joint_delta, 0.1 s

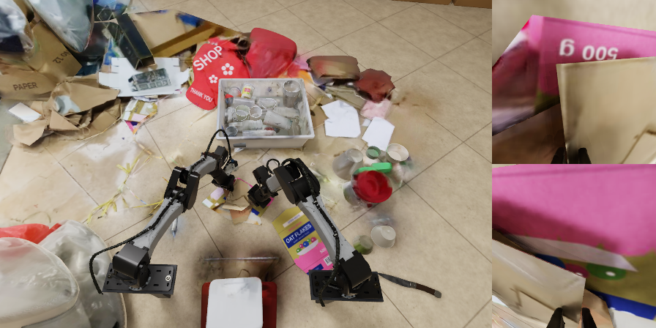R joints 29 172 100 -3 -20 71, 391 -24 39, 6 42 -91, -61 -70 -36, 16. L joints -19 197 160 -51 26 7, 457 75 33, -12 -41 -90, -41 -81 43, 11. Camera -140 -12 1217, 53 1 -85, 3 -100 0

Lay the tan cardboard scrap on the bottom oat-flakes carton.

R493500496520486486501 L511497500469515513499
